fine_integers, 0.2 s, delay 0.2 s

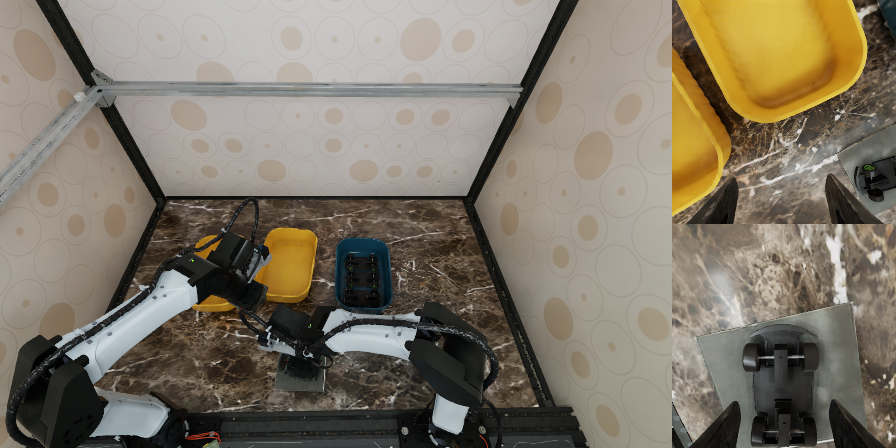R 147 26 38, 6 23 -97, 97 -25 0, 63. L 280 147 133, 33 -18 -92, -49 -87 0, 62. Camera -116 -44 866, 65 -2 -76, -2 -100 2
14707,2600,3830,-23550,-18260,-2896,6345,28044,14659,13318,28934,-7584,5752,6214

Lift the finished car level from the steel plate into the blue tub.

14592,2896,980,-23582,-18155,-3000,6420,28029,14671,13300,28937,-7586,5757,6276
